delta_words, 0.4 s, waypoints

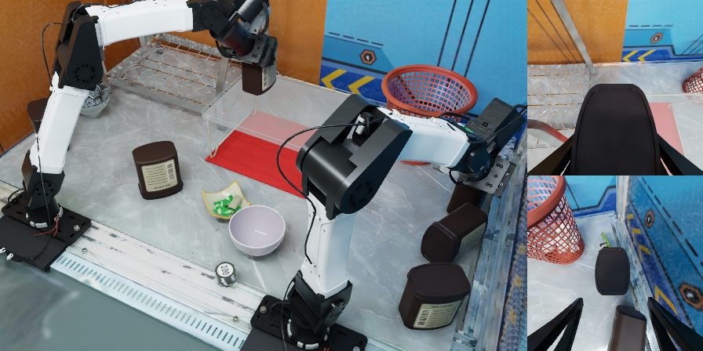R 417 656 712, 45 71 55, 77 0 -63, 84. L -12 588 1041, 36 70 62, 87 -1 -50, 71. Camera 807, 0 68 73, 100 0 0

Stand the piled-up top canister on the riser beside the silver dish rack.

R left 3 up 2 near 1 ccw 1 open 1 L left 2 down 3 away 1 ccw 1 tipleft 1 close 41
